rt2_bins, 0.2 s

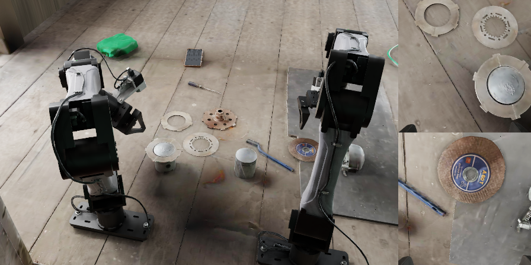R 335 -245 129, -3 8 -100, 19 -98 -8, 91. L 221 245 144, 49 -35 -80, -52 -85 6, 81. Camera -506 -101 787, 74 16 -66, 22 -98 0

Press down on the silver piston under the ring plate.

0 124 145 128 132 129 133 0 123 125 116 125 125 116 33
